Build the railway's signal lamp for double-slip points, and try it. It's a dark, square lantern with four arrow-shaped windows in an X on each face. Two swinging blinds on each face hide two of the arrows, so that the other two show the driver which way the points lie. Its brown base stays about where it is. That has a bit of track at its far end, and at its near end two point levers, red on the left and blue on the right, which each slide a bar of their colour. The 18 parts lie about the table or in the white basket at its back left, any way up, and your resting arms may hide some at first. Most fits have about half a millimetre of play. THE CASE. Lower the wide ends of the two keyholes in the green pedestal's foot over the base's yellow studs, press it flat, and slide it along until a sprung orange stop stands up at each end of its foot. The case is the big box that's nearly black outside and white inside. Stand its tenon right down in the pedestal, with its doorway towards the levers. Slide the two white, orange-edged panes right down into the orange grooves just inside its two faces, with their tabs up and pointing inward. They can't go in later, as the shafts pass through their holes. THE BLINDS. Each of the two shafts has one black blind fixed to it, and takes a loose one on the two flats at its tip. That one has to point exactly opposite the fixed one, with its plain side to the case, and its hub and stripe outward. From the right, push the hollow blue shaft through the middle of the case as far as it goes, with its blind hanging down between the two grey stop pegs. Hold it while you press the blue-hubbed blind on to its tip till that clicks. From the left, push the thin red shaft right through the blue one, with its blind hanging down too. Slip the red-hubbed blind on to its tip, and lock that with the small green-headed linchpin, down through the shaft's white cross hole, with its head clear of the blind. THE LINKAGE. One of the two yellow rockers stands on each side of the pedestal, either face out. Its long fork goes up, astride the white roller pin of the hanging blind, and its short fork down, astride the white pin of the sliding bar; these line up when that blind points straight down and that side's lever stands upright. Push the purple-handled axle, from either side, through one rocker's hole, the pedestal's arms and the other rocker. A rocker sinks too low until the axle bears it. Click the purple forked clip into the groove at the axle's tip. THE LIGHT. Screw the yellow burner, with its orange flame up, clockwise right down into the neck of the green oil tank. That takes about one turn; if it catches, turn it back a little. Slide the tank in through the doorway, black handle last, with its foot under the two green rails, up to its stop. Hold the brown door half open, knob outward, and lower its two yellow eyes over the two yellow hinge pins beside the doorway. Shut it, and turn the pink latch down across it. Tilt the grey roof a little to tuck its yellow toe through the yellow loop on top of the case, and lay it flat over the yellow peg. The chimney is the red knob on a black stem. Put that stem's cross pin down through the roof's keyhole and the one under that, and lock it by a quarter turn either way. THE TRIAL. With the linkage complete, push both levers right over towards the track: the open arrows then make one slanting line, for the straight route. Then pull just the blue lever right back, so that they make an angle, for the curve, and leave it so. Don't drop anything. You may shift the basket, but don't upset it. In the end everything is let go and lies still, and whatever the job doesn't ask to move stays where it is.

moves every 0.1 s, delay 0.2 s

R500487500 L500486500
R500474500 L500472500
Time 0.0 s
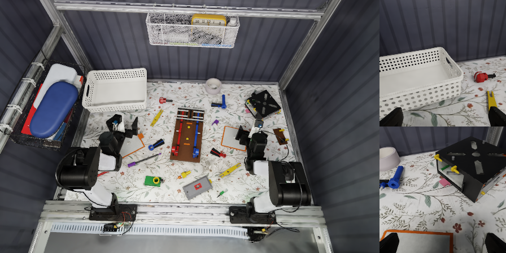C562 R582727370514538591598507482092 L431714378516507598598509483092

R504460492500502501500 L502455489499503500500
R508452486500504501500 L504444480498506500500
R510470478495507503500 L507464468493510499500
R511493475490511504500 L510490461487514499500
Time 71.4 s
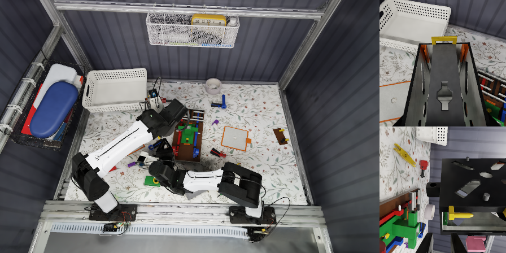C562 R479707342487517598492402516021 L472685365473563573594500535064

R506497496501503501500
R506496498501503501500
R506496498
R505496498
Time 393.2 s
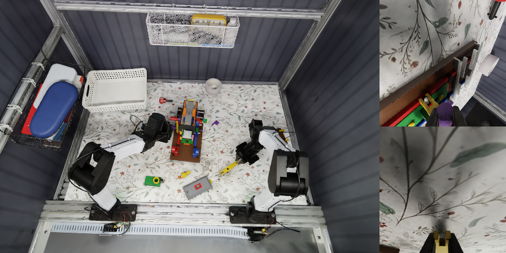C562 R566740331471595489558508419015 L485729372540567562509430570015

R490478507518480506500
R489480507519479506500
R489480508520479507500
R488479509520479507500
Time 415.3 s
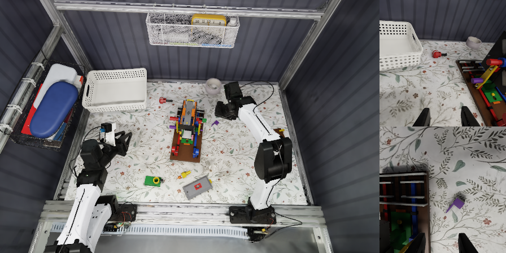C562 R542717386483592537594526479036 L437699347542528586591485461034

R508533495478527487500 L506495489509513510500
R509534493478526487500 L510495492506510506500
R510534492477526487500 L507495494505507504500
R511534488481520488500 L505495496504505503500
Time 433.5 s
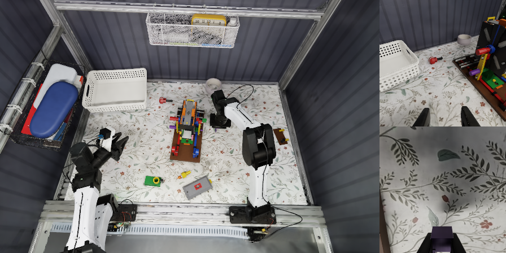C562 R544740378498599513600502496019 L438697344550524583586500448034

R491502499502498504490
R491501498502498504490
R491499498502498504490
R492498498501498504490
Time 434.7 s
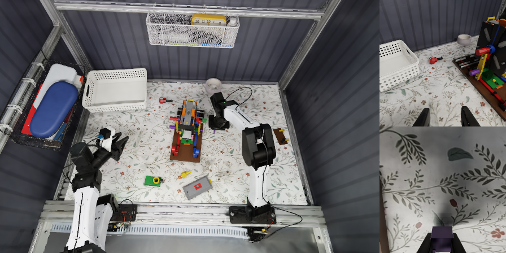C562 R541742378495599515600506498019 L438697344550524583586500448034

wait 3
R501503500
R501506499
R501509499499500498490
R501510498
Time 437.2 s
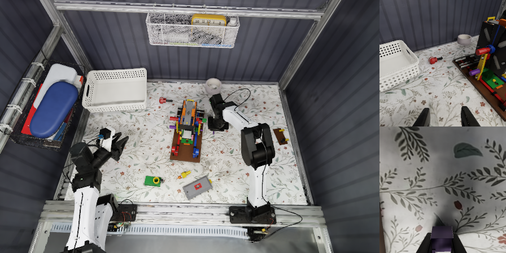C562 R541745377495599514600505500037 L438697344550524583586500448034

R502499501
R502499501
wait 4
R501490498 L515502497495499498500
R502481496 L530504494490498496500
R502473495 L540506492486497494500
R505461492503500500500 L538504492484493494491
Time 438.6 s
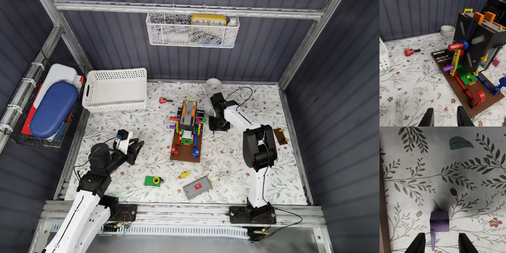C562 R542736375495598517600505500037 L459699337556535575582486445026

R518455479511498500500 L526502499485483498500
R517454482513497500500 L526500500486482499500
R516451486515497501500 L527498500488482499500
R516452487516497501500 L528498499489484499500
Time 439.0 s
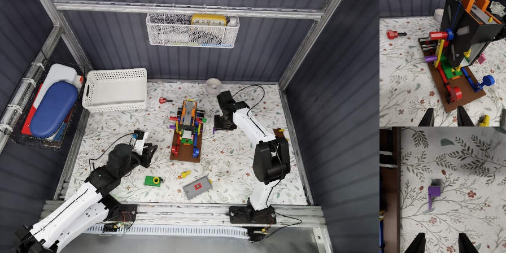C562 R547723368494597526600506502037 L472702334552549571585477453026

R516452488516497501500 L529499497490484500500
R516452487516497501500 L530498496491485501500
R515453488516497501500 L532497496491486501500
R516454486516497501500 L531499496492486503500
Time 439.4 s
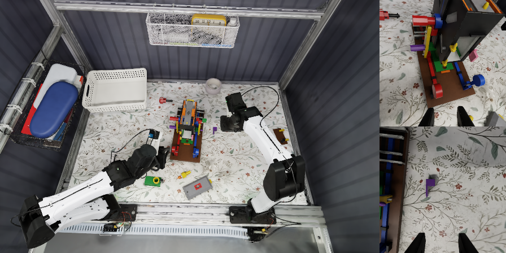C562 R552708363493591540600506504037 L487704331543560567590474465026

R516454486516497501500 L531501496492486504500
R516455485516497501500 L531502494493487505500
R515455485516496500500 L532504496494488506500
R515455483515496500500 L531506498495489507500
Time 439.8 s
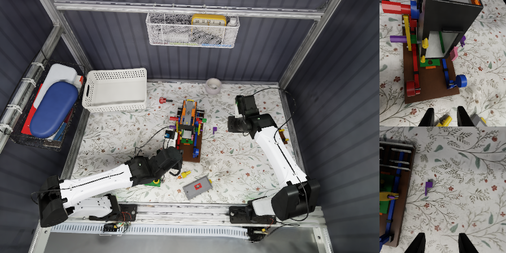C562 R557695358491584554600506507037 L501704328536568564593474475026

R514457483514496500500 L531508499495489508500
R514457482514496501500 L530511503497490509500
R513456481514495501500 L529513506498491510500
R512454482515495502500 L527515508499491510500
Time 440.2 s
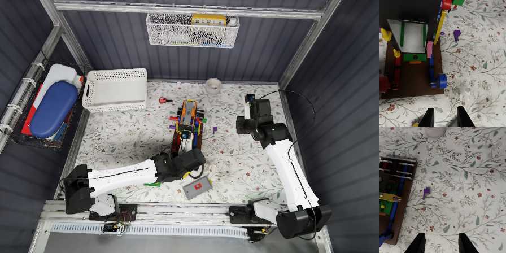C562 R562684354492577564600504508037 L514706328528573563596477483026

R510451482515494502500 L523517514500492511500
R509448482516494502500 L521519519501492511500
R508447482517493502500 L518520522502493512500
R508447480517493502500 L513523526504493512500
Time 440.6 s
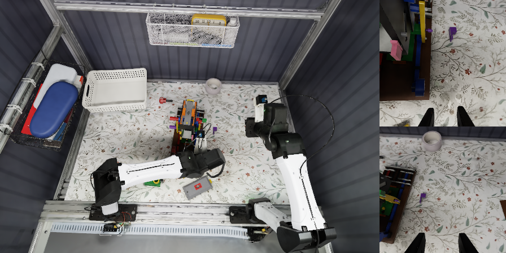C562 R568673349491569572600503509037 L525712332520576562598484489026

R507447480517493502500 L509524530505494513500
R506448480517492502500 L504524534505494513500
R504450480516492502500 L504523537507494513500
R503452480516492501500 L503524537508496513500
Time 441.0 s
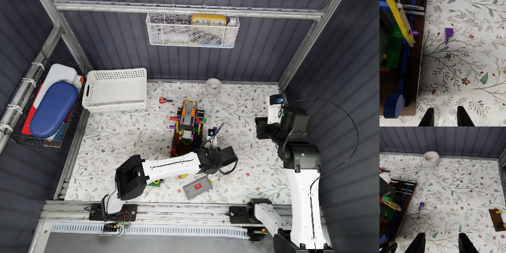C562 R573660344490558581599502510037 L534720339511575565599490494026

R501453480516491501500 L503523536509497513500
R499459483514491501500 L502523534510498512500
R496465485512491501500 L503518532510498510500
R492471488510491500500 L502514528510499509500
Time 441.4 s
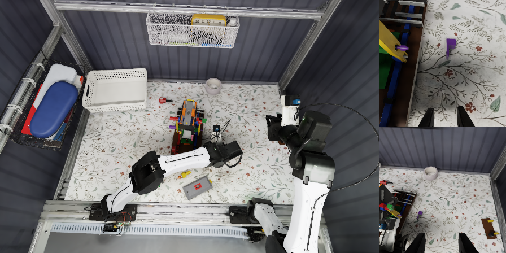C562 R578649340490547588599502511037 L537728350504572569600498497026

R492475489509492500500 L503509524509499508500
R492479490508493500500 L501506518507499507500
R492483492507494500500 L499505516506499506500
R491485493506494500500 L496506514504499506500
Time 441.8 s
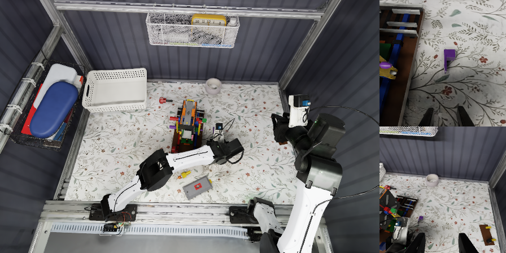C562 R579644338487543589599502514037 L540733356501568573600502497026

R491486493505495500500 L495507513504499505500
R492486493505496499500 L496508513503499505500
R492486494505496499500 L496509511503499505500
R494488495505497499500 L497510511503499505500
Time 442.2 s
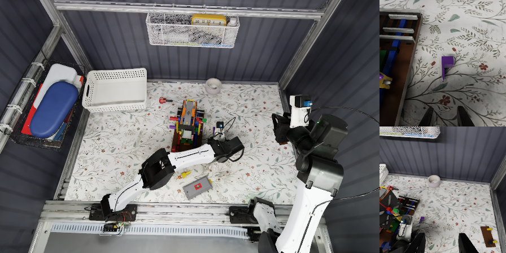C562 R578643338484541590599502516037 L540734360501567574600502497026

R496492496504498500500 L497509510503499505500
R498495498 L497506508502499505500
R499498501 L496504506502499505500
R501499502 L496503504502499504500
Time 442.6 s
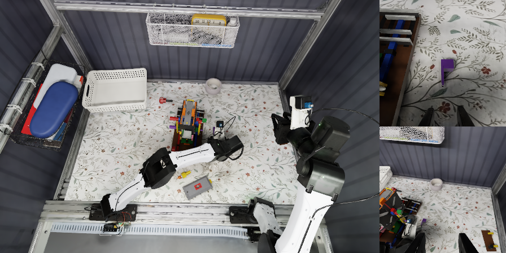C562 R576640336482538591598501519037 L540736362500567575600503497026

R502499502 L495504502502499505500
R501500502 L494504502502499505500
R501501502 L494504502502499505500
R501501501 L495504502502499505500
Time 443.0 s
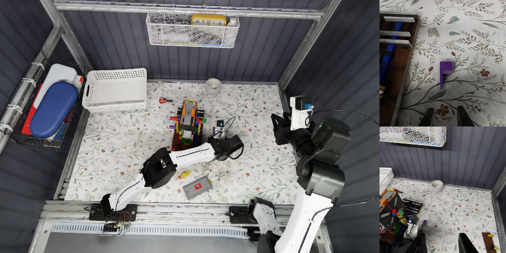C562 R576639336482537591598500519037 L540735362500566575600503497026

R501502501 L496504501501499504500
R501503501 L497503501
R501503501 L498499500
R501503501 L499497500
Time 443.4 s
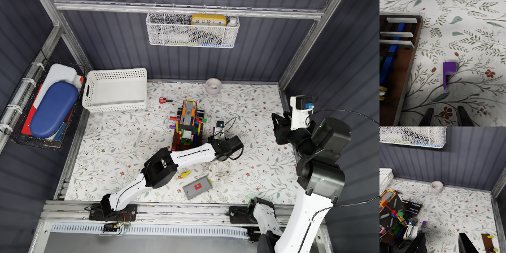C562 R576639336482536591598500519037 L539737363497565576600507498026

R501502500 L500497500
hold
hold
hold
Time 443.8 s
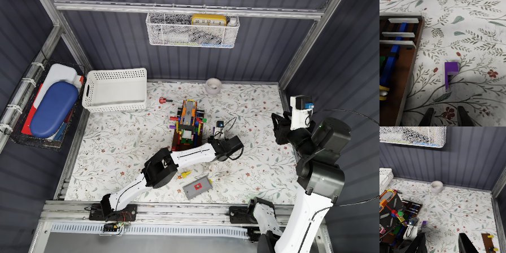C562 R576639336482537591598500519037 L539737363497565576600507498026

hold
L501505508500499499500
L502510514
L502512514499498499500
L499517514
L499517511
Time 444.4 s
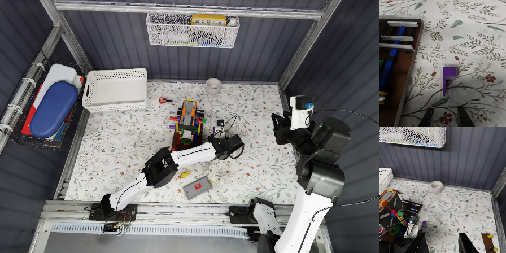C562 R576639336482537591598500519037 L540737366496564577600506500026

L500516508
L501512505
L503510505
L504510505
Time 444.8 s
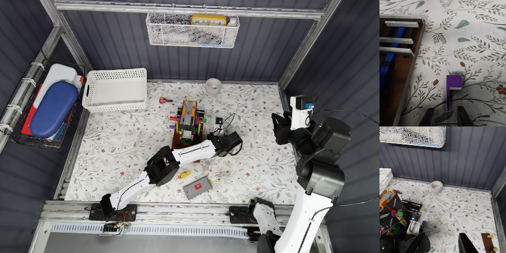C562 R577639336482537591598500519037 L538740369494564576600508501026

L505511506
L504513507
L504513507
L505511505
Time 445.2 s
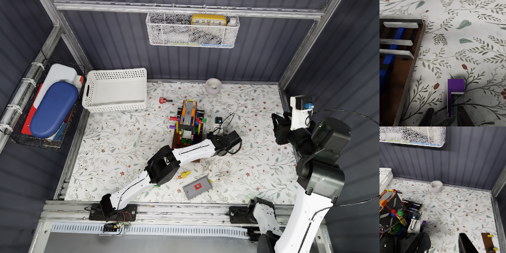C562 R577640336482537591598500519037 L538742371493564576600508501026

L505508503499502498500
L506506501499502498500
L506506500499502498500
L505506499499502498500
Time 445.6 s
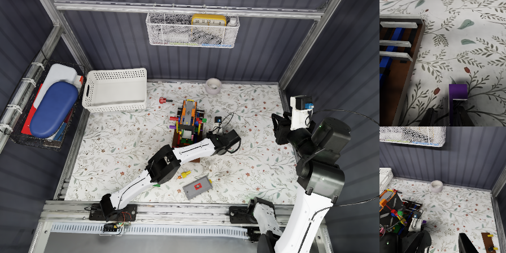C562 R577640336482537591598500519037 L538743372493564577600509501026

L505507499499502498500
L504507499
L502507498
L500507497
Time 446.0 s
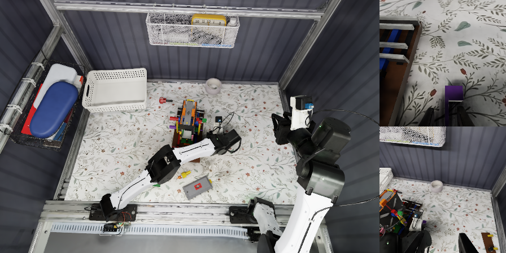C562 R577640336482537591598500519037 L540743373496564577600506500026

L499507498
L498505498
L499503499
hold
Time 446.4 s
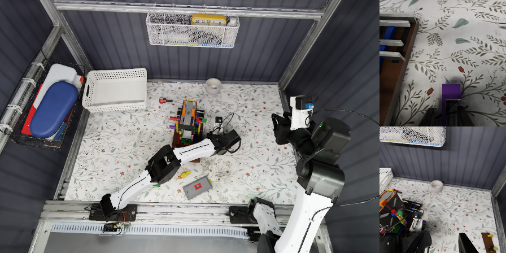C562 R577640336482537591598500519037 L539744372496565576600507499026

hold
hold
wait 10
L500498500500500500481
L500499500500500500481
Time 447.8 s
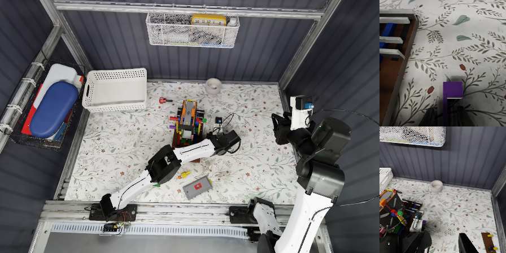C562 R577640336482537591598500519037 L539745372496565576600507499026

L500499500500500500484
hold
hold
hold
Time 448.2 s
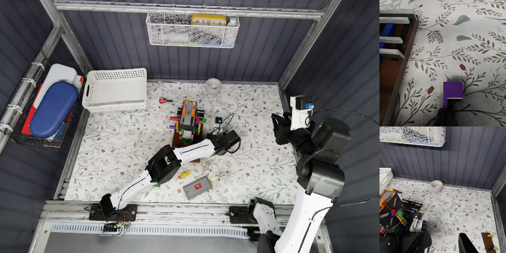C562 R577640336482537591598500519037 L539745372496565576600507499003

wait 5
R490511499503493498500
R480522497506486496500
R480523498505486497500
R474520495510481496500
R468515494514478495500
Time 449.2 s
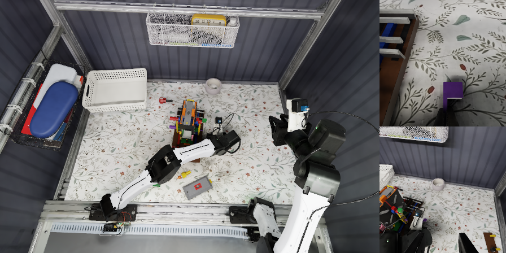C562 R575647335478539590597500524037 L539745372496565576600507499003

R473514496512481496500
R471515495512479495500
R469516495514477494500
R473515495511481495500
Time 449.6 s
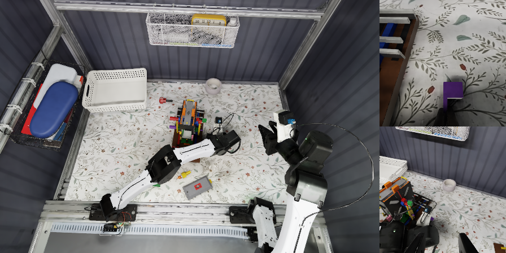C562 R567654334464530588591492540037 L539745372496565576600507499003

R470517493512479495500
R469517492515478495500
R474516493512482496500
R472518492512480496500
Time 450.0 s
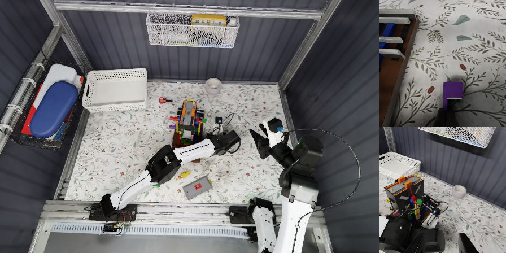C562 R561660333451526583583485553037 L539745372496565576600507499003

R469517491514478495500
R474517492511482496500
R473519490512480496500
R471519490514479496500
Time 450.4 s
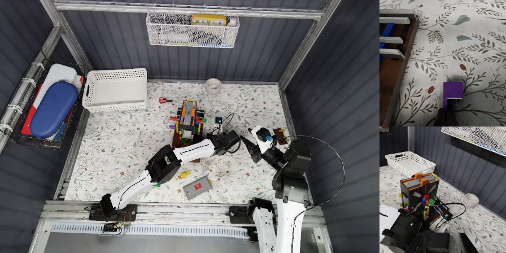C562 R553668331438522575572478566037 L539745372496565576600507499003

R475517490512482496500
R473520489512480496500
R472520488515479496500
R476519489511482497500
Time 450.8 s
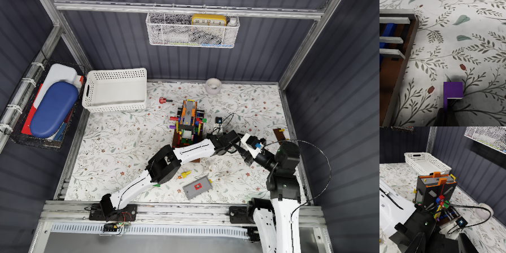C562 R546675329426518565558467575037 L539745372496565576600507499003

R474522489511481496500
R473522489514479496500
R477521490510482497500
R476525489511481496500
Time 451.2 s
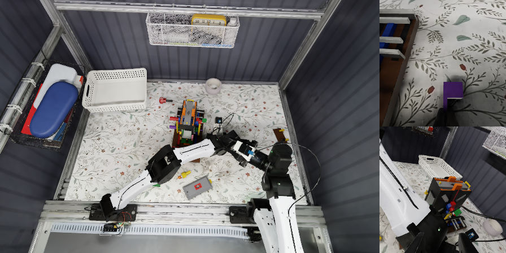C562 R539680328418515554545459579037 L539745372496565576600507499003

R473522487514480496500
R477519487512482497500
R486513490508489498500
R495503493506494500500
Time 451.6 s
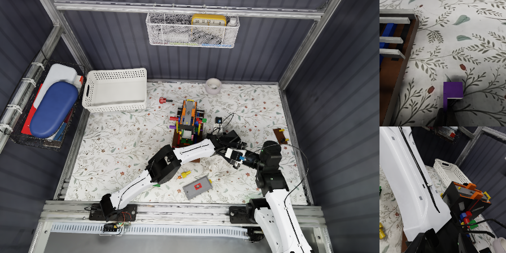C562 R532689326410516540528451582037 L539745372496565576600507499003

R496501493504496500500
R496503493502496501500
R497505493501496501500
R497505494500497500500
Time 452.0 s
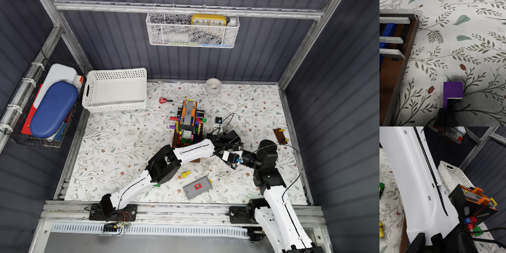C562 R531689326409515539526447581037 L539745372496565576600507499003

R498502495
R499500497
hold
R500502500
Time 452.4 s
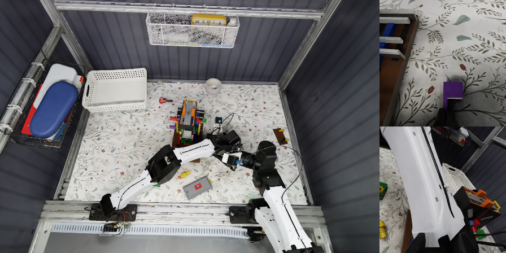C562 R531689325408514537524446580037 L539745372496565576600507499003

R500502500
R500502501
hold
hold
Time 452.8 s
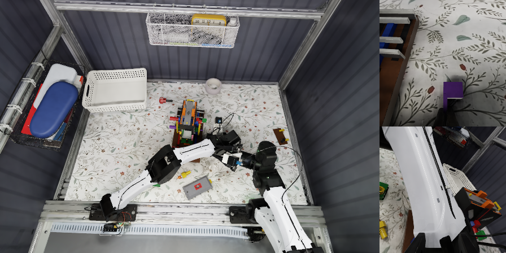C562 R530689324408514536524447581037 L539745372496565576600507499003

hold
hold
R515496504500504500500
R529493508499509500500
R527492507499508500500
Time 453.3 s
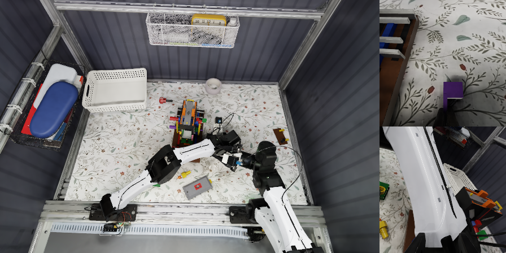C562 R532690325409515538525448581037 L539745372496565576600507499003

R525487503501506501500
R522488500501503501500
R525488501501504501500
R516490500
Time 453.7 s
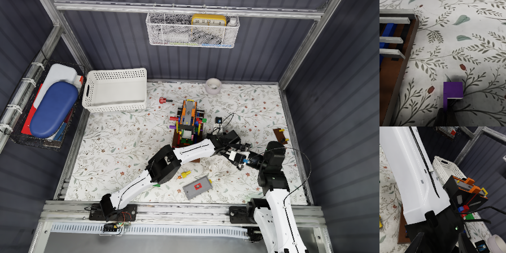C562 R542688327414515549535447578037 L539745372496565576600507499003

R511492498500500501500
R510494498500500501500
R512493499500501501500
R511493500
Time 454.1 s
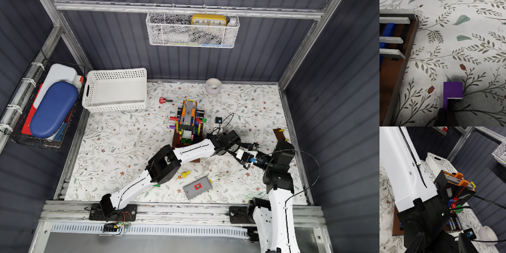C562 R546686328415515551537447577037 L539745372496565576600507499003

R509493500500501501500
R508494499
R508493499501501501500
R508492500
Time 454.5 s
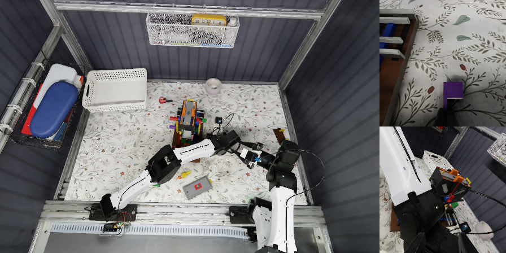C562 R550685328417515554539448576037 L539745372496565576600507499003

R506494499
R503494499
R501495498
R500495498
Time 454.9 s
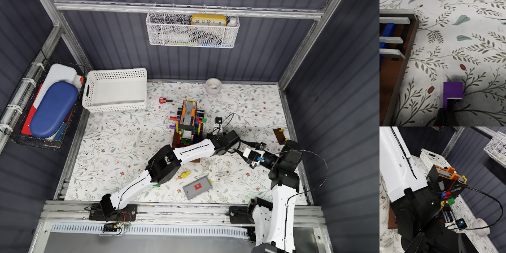C562 R552685329418515555540447575037 L539745372496565576600507499003

R500494499
R501494499
R501495500
R501497500
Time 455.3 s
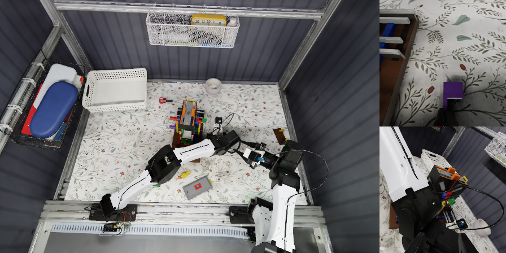C562 R552684328417515554540447575037 L539745372496565576600507499003

hold
hold
hold
hold
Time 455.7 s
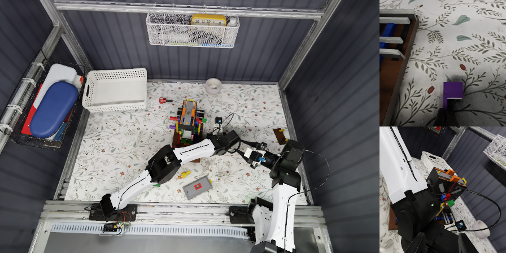C562 R552683328417514554540447575037 L539745372496565576600507499003

R512500506500506499500
R525500511500511499500
R535500515500515499500 L501486496
R537501515500514500500 L501473492
R522502509500508500500 L500464482497505497498
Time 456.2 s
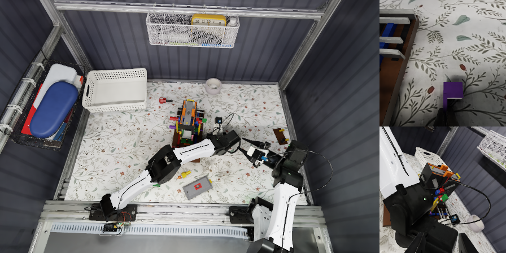C562 R561683332425514564549447569037 L539744372496565576600507499003

R509501503500503500500 L496459473495510494498
L497460470495511492498
R498499498 L504457468497515488498
R498499499 L509461467498518487498
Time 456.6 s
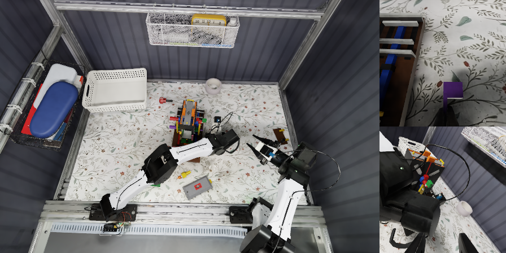C562 R566684334429515569554448567037 L536736367500568573600506495003

R498499499 L506474468497518490498
L508473468499519490498
L508470466500521489498
L506472467500519491498
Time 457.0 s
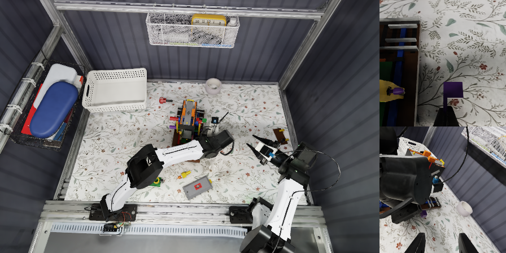C562 R566684334429515569553448567037 L535727357519570569598495478003

L506467465500520491498
L505465464500521490498
L501470463499520492498
L495471462496520493498
